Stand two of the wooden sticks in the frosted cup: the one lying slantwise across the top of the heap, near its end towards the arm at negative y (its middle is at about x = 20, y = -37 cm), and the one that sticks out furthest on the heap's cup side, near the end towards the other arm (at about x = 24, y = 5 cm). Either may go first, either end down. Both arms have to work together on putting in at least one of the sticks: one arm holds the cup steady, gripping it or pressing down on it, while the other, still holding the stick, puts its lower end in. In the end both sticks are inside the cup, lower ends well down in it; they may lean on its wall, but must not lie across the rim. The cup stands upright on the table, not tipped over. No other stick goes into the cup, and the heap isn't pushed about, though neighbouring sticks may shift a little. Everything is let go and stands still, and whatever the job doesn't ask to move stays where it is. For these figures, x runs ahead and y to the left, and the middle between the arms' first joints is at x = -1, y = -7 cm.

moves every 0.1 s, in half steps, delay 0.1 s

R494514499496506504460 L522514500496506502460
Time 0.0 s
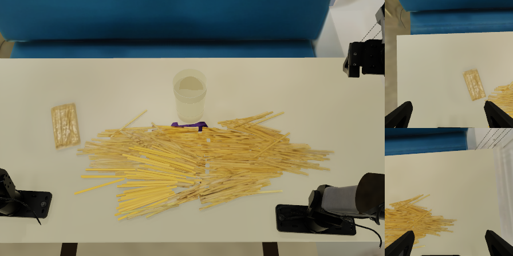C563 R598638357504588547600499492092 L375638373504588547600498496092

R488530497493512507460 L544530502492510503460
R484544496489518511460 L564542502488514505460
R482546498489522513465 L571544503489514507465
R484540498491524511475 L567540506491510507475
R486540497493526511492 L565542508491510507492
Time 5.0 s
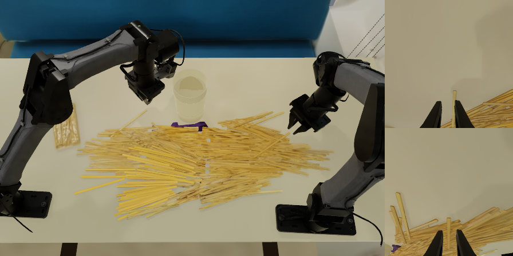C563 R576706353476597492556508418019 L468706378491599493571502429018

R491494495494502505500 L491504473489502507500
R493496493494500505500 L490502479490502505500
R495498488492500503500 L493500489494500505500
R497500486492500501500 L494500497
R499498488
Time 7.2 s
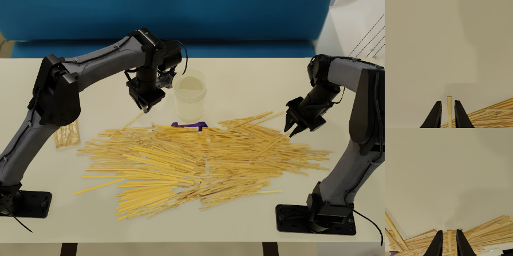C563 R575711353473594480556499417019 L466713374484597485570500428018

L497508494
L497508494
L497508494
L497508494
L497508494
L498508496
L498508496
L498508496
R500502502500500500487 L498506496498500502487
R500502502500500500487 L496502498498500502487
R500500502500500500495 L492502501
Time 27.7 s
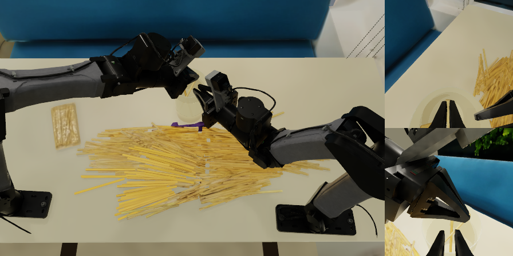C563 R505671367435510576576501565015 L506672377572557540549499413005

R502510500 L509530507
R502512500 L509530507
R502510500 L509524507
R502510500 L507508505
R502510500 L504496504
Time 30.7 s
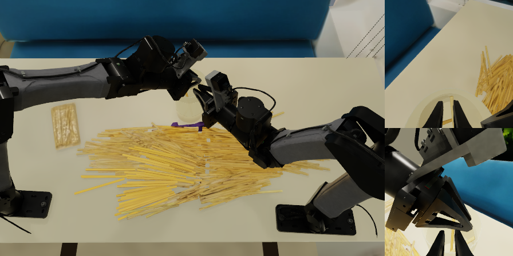C563 R505671367435510576576501565015 L507676378570559539549499413015

R504460498 L470398483
R504436498 L462372478
R509408491 L455358474503500494500
R513380487507500507500 L449362471
R511366487513500513500 L460408476
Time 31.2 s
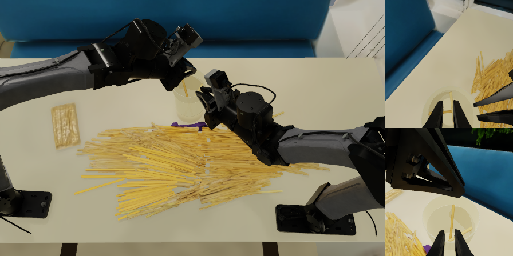C563 R508670364437524574576500565015 L503657375571557540550499413015

R507364491518500518500 L470452481
R503380494518502518500 L481488486499500506500
R502392496518502520500 L485498489497500506500
R498388498520502522500 L487492491
R496378500523500526500 L491486493
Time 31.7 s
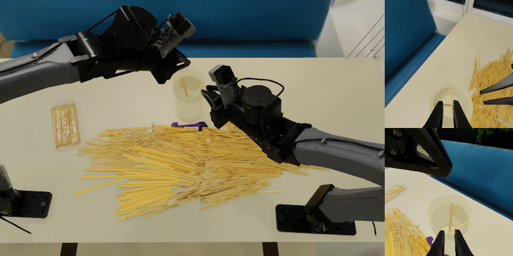C563 R511665362438529573576499565015 L500653374570559540550499413015

R494370501525500528500 L493482493
R494366501527500530500 L496480496
R494368501527502530500 L498480496
R492374501527500530500 L500482498
R490380503527500530500 L500488498
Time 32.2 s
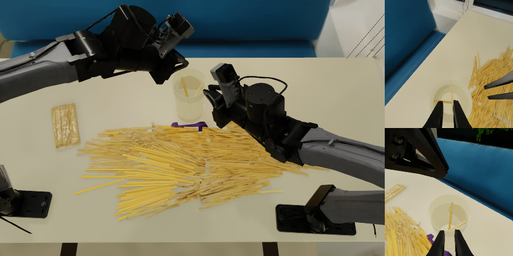C563 R512663361438529573576499565015 L499651373570559540550499413015

R490382505527502530500 L500496498
R488382505527502530500
R488380505527502530500 L502504500
R491380509527502530500 L502504500
R493390507525502528500 L502504500
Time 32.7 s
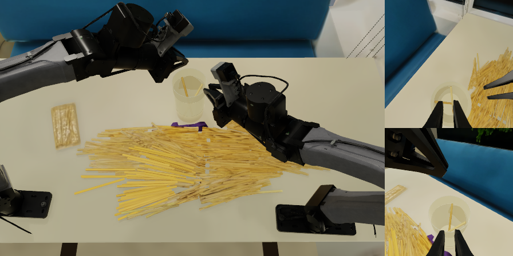C563 R511658361437526573576499565015 L499650373571558540550499413015

R494418505520502522500 L502504500
R494446505516502517500 L500504500
R494464505511502513500 L500504500
R496470504509502511500 L500504500
R498480504507500507500 L500504500
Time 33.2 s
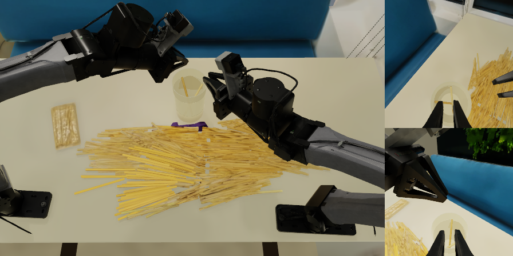C563 R511649362436515576577500564015 L499650373571558540550499413015

R498488502505500506500
hold
L500504500
R500508500
R500512500
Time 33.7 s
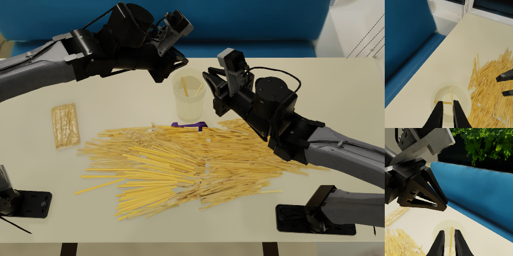C563 R511646362436511576577501564015 L499650373571558540550499413015

R500512500
R500512500 L500504500
R500510500
R500512500
R500510500
R500510500
R500510500
R500510500
R500510498
R500508498
R500508498
R500506498
R500506498
R500504498
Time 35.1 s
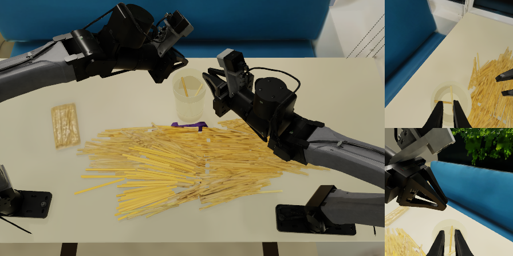C563 R511647362436512576577501564015 L499651373570559540550499413015

hold
hold
hold
hold
hold
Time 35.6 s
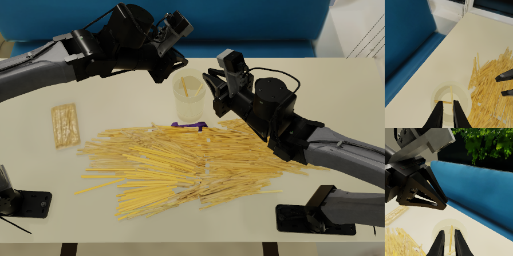C563 R511648362436512576577501564015 L499651373570559540550499413015

hold
hold
hold
hold
hold
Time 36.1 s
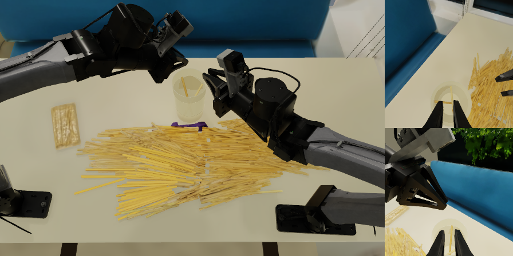C563 R511648362436512576577501564015 L499651373570559540550499413015

hold
hold
hold
hold
hold
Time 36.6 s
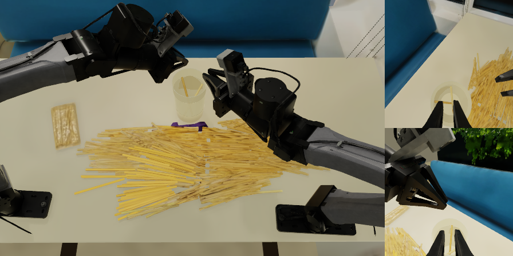C563 R511648362436512576577501564015 L499651373570559540550499413015

done
